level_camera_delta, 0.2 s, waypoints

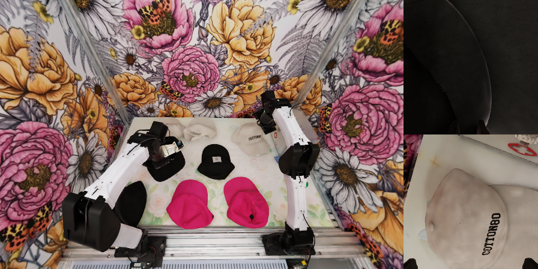R 348 643 614, 15 91 39, 38 31 -87, 91. L -187 633 379, -4 95 31, 50 29 -82, 16. Camera 795, 0 76 64, 100 0 0

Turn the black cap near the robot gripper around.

R500500500500500500501 L534443524496450480484
